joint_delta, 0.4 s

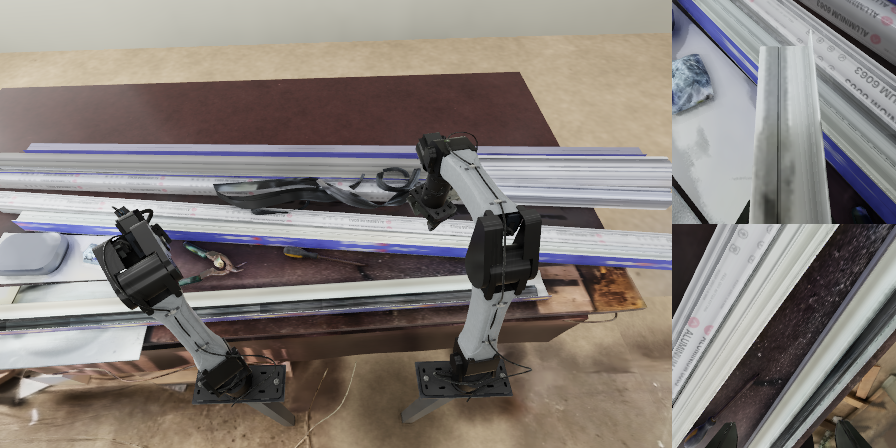R joints 8 110 99 -78 -1 68, 360 -206 223, 1 1 -100, -86 -51 -2, 56. L joints 38 115 59 16 -4 -4, 389 581 117, 55 53 -64, 70 -72 1, 30. Camera -155 20 974, 56 1 -83, -2 -100 -2

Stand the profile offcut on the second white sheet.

R500505499497502500501 L511650599525373394470
